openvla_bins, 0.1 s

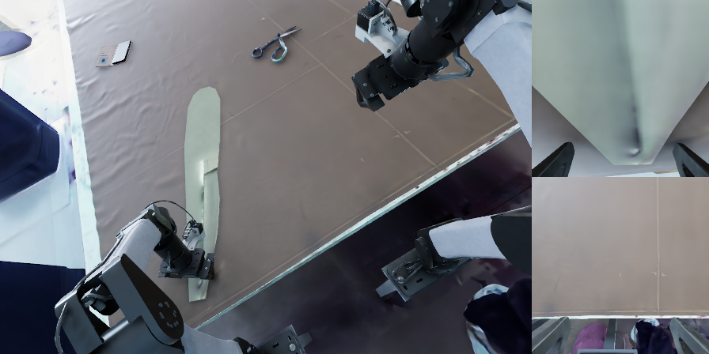R 219 -167 485, 2 7 100, 85 -53 2, 92. L -193 267 715, 20 68 71, 97 -4 -23, 92. Camera 705, -25 -46 -85

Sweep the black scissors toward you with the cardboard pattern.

128 128 128 128 128 128 255 128 128 128 129 128 128 255
